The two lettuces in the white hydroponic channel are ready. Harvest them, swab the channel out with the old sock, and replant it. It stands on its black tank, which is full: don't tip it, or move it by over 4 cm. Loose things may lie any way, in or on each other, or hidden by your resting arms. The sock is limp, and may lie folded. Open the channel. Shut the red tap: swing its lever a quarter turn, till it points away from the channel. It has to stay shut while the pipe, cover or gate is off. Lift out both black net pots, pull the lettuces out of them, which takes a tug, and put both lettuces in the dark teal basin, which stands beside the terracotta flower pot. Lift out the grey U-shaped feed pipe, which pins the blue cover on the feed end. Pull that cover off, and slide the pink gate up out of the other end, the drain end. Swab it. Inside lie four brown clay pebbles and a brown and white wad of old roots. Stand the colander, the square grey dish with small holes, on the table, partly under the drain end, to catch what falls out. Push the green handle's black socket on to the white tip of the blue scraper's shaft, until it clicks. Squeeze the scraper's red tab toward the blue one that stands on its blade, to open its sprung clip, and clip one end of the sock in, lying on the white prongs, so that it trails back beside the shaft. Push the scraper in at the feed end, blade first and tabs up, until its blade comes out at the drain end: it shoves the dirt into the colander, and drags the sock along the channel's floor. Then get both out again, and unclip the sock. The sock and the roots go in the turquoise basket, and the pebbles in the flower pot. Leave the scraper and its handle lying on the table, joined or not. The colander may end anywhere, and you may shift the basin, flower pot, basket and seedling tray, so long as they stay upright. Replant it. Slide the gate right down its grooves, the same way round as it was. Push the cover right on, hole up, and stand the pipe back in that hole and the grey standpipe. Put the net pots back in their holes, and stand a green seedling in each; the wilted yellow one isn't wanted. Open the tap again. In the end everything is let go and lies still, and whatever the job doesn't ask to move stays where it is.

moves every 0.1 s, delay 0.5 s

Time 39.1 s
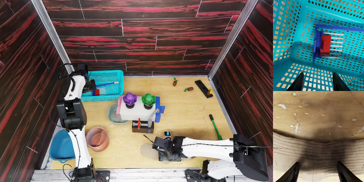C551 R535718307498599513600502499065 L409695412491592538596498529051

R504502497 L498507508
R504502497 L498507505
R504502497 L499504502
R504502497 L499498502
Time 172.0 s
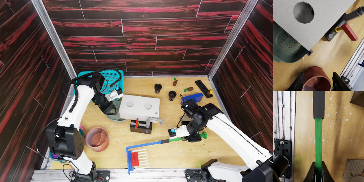C551 R549689320480598491485506599009 L463672347533594499565476428051

R487532521504504505492 L500549465533443496500
R491523513503503504492 L491553469530452493500
R494518509501503503492 L485552472526461491500
R494511508501503502492 L489533488520471491500
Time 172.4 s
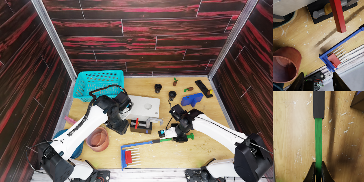C551 R542707327478597493489505599009 L471678322507600507590497457051

R496508507501503501492 L496512504515479491500
R497507506501503501520 L503499513511485492500
R497507505500503501520 L501498511508492495500
R497506505500503501517 L498499508507496498500
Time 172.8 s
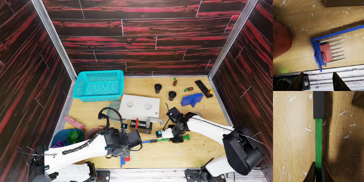C551 R540715329477597495490503599009 L469696305496596528599507491051

R497506506 L497499507506497499500
R498505505 L496500505505499500500
R499504503 L496501503
R499502501 L498501501
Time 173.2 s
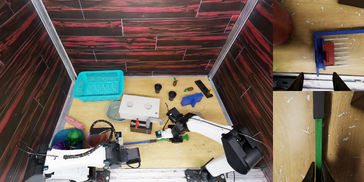C551 R540715330476597495490503600019 L469699304497594535600501506051

hold
hold
hold
hold
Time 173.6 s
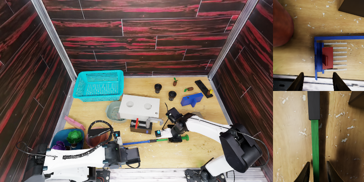C551 R539716331476597496492502600028 L469699306497592539600499510051

hold
hold
hold
hold
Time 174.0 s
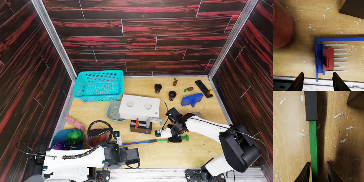C551 R539717331475597496493502600028 L468699306497591541600499510051

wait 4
R510487493498499498500
R519475486496498496500
R533459482500499496500
R541445484506500497500
R556448490512507497510
R569457495514512494510
R581474508513520490506
R586488517511524488500
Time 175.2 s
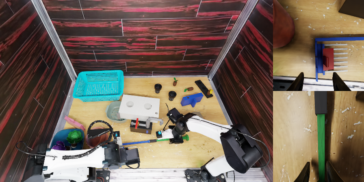C551 R543713327478597492493507600028 L468699306497591541600499509051

R586501528506523486500
R584507537504520486500
R574513548500511486500
R567512560499504487500
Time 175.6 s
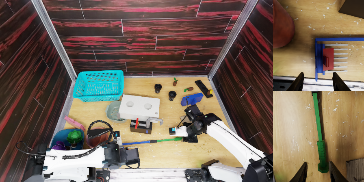C551 R559699328476597509507493599037 L468699306497591541600499509051

R549509569495492488500
R535508572491485490500
R519503571492482491500
R506499564493481493500
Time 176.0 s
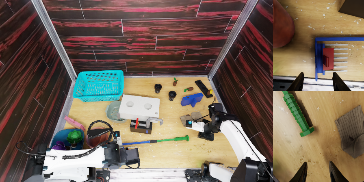C551 R588702336490599513538492592037 L469699306497591541600499509051

R499495535495486495500
R500494512496491496500
R503495494496496496500
R504495494497497496500
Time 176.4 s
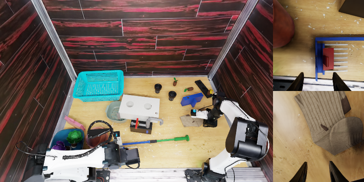C551 R600708359496600504531498595037 L469699306497591540600499509051

R505495497498498496500
R505495498499498497500
R504495499499498497500
R503495501
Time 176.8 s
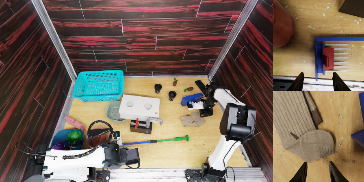C551 R598708369497600501521500598037 L469699306497591540600499509051

R502496502
R500498501
hold
hold
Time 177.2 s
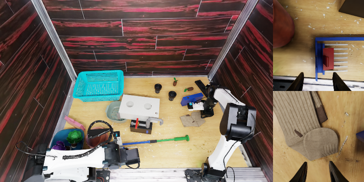C551 R599708368499600498519502598037 L469699306497591540600499509051

hold
R499505503502500500500 L503506501500499498500
R500511505 L507511501500499497500
R500518505 L509519503500500497500
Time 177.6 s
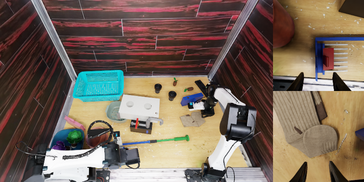C551 R600707368501600498519501598037 L469699306497591540600499509051

R500524503 L510522504501500496500
R500527501 L508523506501500496500
R500528500 L507521508501500496500
R500524500 L505516509501499497500
R499520500 L502513508500498499500
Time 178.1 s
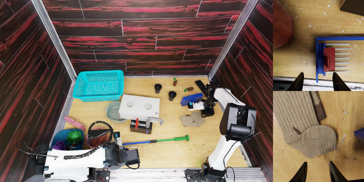C551 R600707369501600500518500598037 L468702306496592540600500509051

R499517499499500501500 L500508505
R499516497498501501500 L501503504
R499516496497501501500 L502500503
R498516494497501501500 L502500502
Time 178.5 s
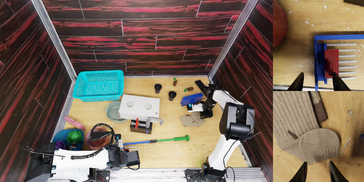C551 R599713369501600500518500598037 L469709307497591540600499508051

R498515494497501501500 L502500502
R498515494496501501500 L502500502
R499514495497501501500 L501500502
R499512496
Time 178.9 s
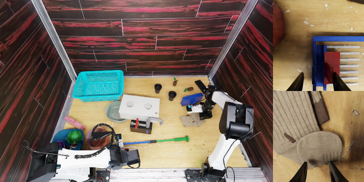C551 R599715368501600500518500598037 L468711307496592540600501509051

R499511496
R499510496
R499510497
R499510497
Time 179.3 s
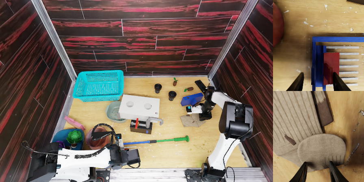C551 R599717368501600498518502598037 L469711308496592540600500509051

R499510497
R499509497
R499508497
R499508497 L500499500500500499460
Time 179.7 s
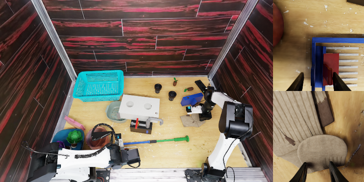C551 R599717368501600498518502598037 L469711308497592540600500510051

R499508497 L500499500500500499460
R499508497 L499499500500500500466
R499508497 L501500500500500500483
R499508497 L501500500500500500484
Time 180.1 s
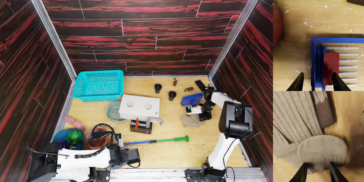C551 R599717368501600498518502598037 L469712308497592540600500510051

R499508497 L501500500500500500484
R499508497 L501500500500500500484
R506508486496501500500
R513508475493501498500
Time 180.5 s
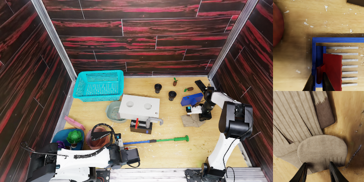C551 R599717368501600498518502598037 L469711308497592540600499510017

R519508465494502499500
R523508456494503500500
R525508448493503501500
R522508445492503501500
R515507445492502501500
R510507444492502501500
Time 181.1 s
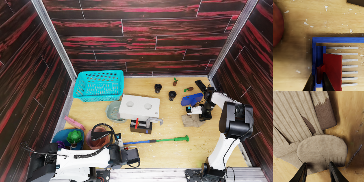C551 R600717366501600499518501598037 L469711308497592540600499510017

R505507442492501502500 L500501500500500501490
R502506441492501502500 L500502500
R499506438492501503500
R496505437492501503500
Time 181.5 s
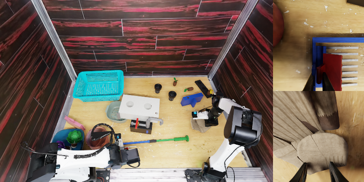C551 R607717355500600499523501597037 L469711308497592540600499510017

R491505436492500503500 L499502499
R488505436492500504500 L499502499
R482504439492501505500 L499502499
R477504442493502506500 L498502500
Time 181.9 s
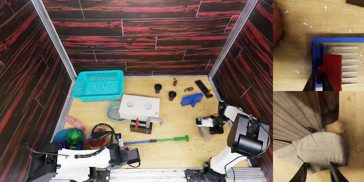C551 R610717341500600499526501596037 L469711308497591540599499510017

R467504453494503507500 L498502500
R461504462495505507500 L498502500
R455503472494506506500 L498502499
R449503479494507506500 L498502499
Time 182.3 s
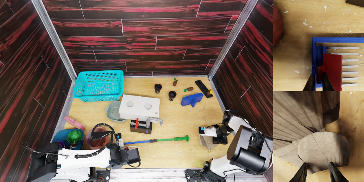C551 R609717329500600499528501596037 L469711308497591540599499510017

R447503482494507506500 L498502499
R449503484495508505500 L498502500
R451503485496509505500 L498502500
R453502486496509505500 L498502500
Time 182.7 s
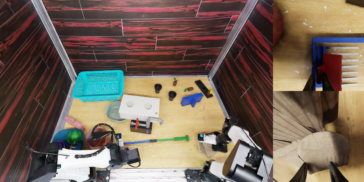C551 R602717319501600501530499595037 L469711308497591540599499510017

R455502487497510505500 L498502499
R456502488498510506500 L498502499
R455502490499509507500 L498502499
R453501493500508508500 L498502500
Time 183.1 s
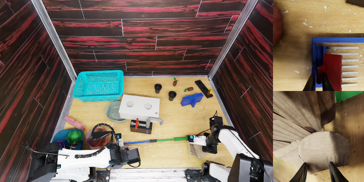C551 R587717318500600500528500596037 L469711308497591540599499510017

R451501495501507512500 L498501500
R450500498502507517500 L498501499
R449499500504507521500 L498501499
R447499501505506523500 L498501499
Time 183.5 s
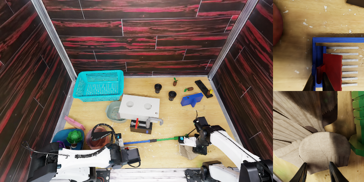C551 R576717316500600500528501596037 L469711308497591540599499511017

R446498502505505523500 L498501500
R446498503505505523500 L498501500
R447498502505504523500 L498501500
R449498502504503522500 L498501499
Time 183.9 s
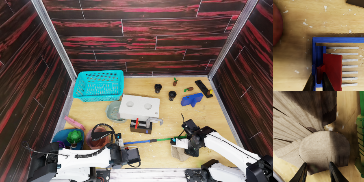C551 R562717314493600502528500596037 L469711308497591540599499511017

R459500499503502517500 L498501499
R469502497501501513500 L498501499
R484504496500502507500 L498501500
R497506495498502502500 L498501500
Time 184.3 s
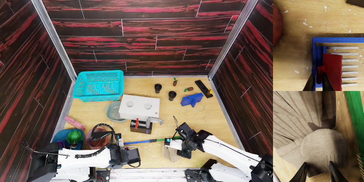C551 R549717314477597507529500596037 L469711308497591540599499511017

R502506495 L498501500
R503506495 L498501499
R503506495 L498501499
R503506495 L498501499
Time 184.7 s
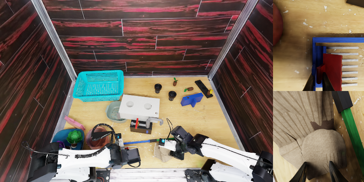C551 R538717314464593510528500596037 L469711308497591540599499511017

R504506495 L498501500
R504506495 L498501500
R504506495 L498501500
R504506495 L498501499
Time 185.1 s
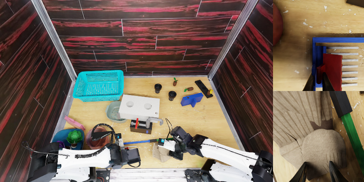C551 R538717314463592510529501596037 L469711308497591540599499511017

R504506495 L498501499
R504506495 L498501499
R504506495 L498501500
R505506495 L498501500
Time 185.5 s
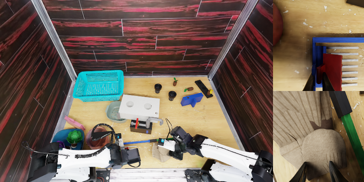C551 R538717314463592510529501596037 L469711308497591540599499511017

R505506495 L498501500
R505506495 L498501499
R505506495 L498501499
R505506495 L498501500
R505506495 L498501500
R505506495 L498501500
R505506495 L498501499
R505506495 L498501499
R505506495 L498501499
R505506495 L498501500
R505506495 L498501500
R505506495 L498501500
R506503495498500497500 L498501499
R506500495498500497500 L498501499
R505492493498497497500 L498501499
R505485491499494497500 L498501500
R509484494499485500500 L498501500
R512484500501477504500 L498501500
R514487509503471507500 L498501499
R513489512506466509500 L498501499
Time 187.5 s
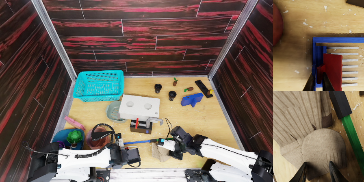C551 R537717314462592510529501596037 L469711308497591540599499511017

R507495512506471508500 L498501499
R503499512507478507500 L498501500
R498501508505487506500 L498501500
R496502506504493506500 L498501500
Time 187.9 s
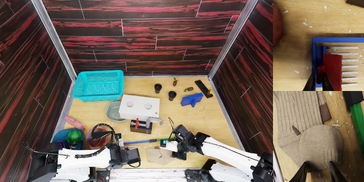C551 R543716312466594503519504598037 L469711308497591540599499511017

R496501505503497505500 L498501499
R496501504502499504500 L498501499
R497501503502499503500 L498501499
R497501502502499503500 L498501500
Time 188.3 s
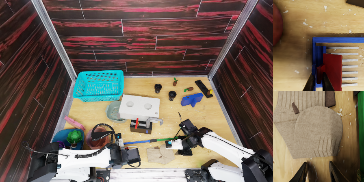C551 R548718314464593495498504600037 L469711308497591540599499511017

R497501502 L498501500
R498501502 L498501500
R498501501 L498501499
R498501501 L498501499
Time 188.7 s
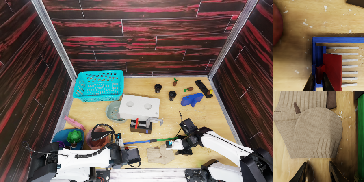C551 R548718315462592496494502600037 L469711308497591540599499511017

L498501499
L498501500
L498501500
L498501500
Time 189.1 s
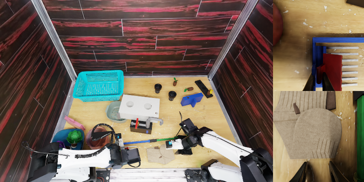C551 R548718316461592496493502600037 L469711308497591540599499511017

R502500492499499500500 L498501499
R504500484498498500500 L498501499
R505499480 L498501499
R506499477498497500500 L498501500
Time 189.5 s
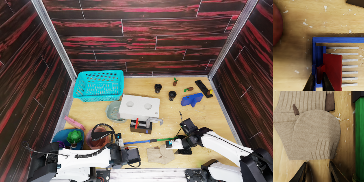C551 R547718316460592497493501600037 L469711308497591540599499511017

R505499479497497499500 L498501500
R504499484497498498500 L498501500
R500499490497500498500 L498501499
R496499494498501499500 L498501499
R491499497 L498501499
R488499500499503500500 L498501500
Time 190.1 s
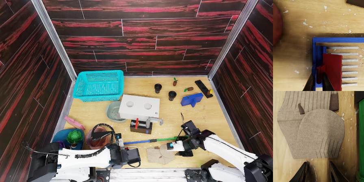C551 R548718313459591499492498600037 L469711308497591540599499511017

R484499503499503500500 L498501500
R482499505500503501500 L498501500
R481499507500503501500 L498501499
R481498508501503501500 L498501499
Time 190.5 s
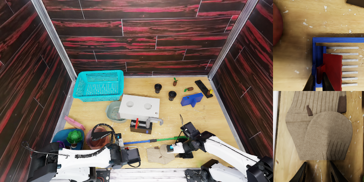C551 R546718311459591496490499599037 L469711308497591540599499511017

R481499508501503501500 L498501499
R481499508 L498501500
R480499507500503500500 L498501500
R480499507501503500500 L498501500
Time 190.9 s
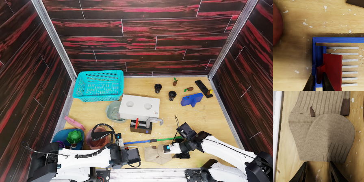C551 R541718311458590495490501599037 L469711308497591540599499511017

R480499506501503501500 L498501499
R481499505500503501500 L498501499
R481499504500503501500 L498501499
R480499502 L498501500
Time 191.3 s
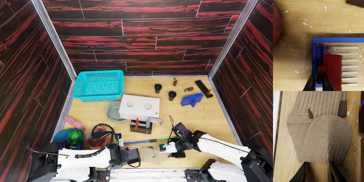C551 R535718312456590495490501599037 L469711308497591540599499511017

R500500500500500500500 L498501500
R500500500 L498501500
R507500500 L498501499
R506500500 L498501499
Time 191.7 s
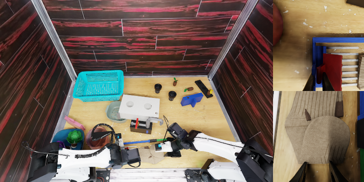C551 R530718312454589495489501599037 L469711308497591540599499511017

R507500501 L498501499
R506500500 L498501500
R506500500 L498501500
R506500500 L498501500
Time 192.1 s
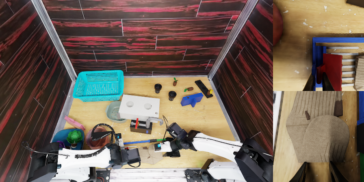C551 R529718312453588494489501599037 L469711308497591540599499511017

R506500500 L498501499
R506500500 L498501499
R505500500 L498501499
R503500500 L498501500
R502500500 L498501500
L498501500
L498501499
L498501499
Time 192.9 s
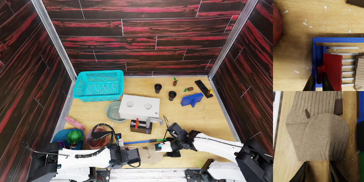C551 R530718312453588494489501599037 L469711308497591540599499511017

L498501499
R501498500500501497500 L498501500
R502497500500502493500 L498501500
R496496501500503495500 L498501500
